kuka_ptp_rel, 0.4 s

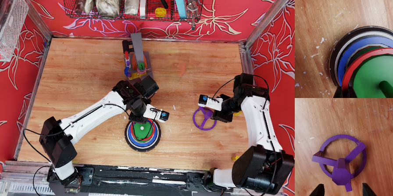R joints -10 92 72 -69 -16 -86, 286 -313 111, 6 25 -96, 97 -25 0, 49. L joints -47 111 97 -68 13 58, 248 -15 121, -6 -25 -97, -96 27 -1, 6. Camera 24 -38 890, 38 2 -93, 5 -100 -1

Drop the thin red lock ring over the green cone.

R: GRIP(48.6)
L: PTP_REL {A1 0.09, A2 0.03, A3 -0.05, A4 0.00, A5 0.01, A6 0.09}
L: GRIP(0.0)
